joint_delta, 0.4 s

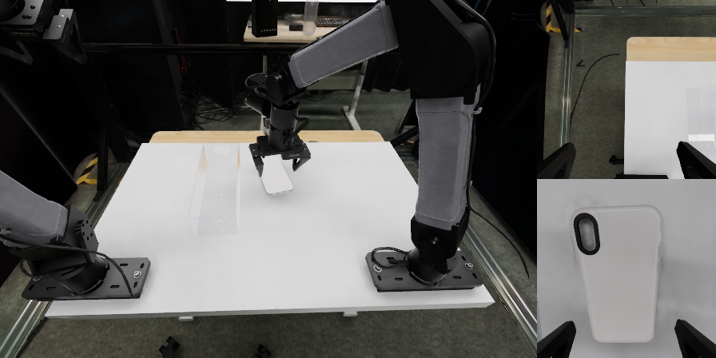R joints 44 113 79 -51 2 31, 271 -49 42, 6 4 -100, 23 -97 -3, 92. L joints 13 76 98 -84 6 12, 271 360 318, 46 1 -89, 0 -100 -1, 92. Camera -204 -3 473, 71 -3 -70, -3 -100 1

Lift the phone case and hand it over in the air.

R505508514491492497500
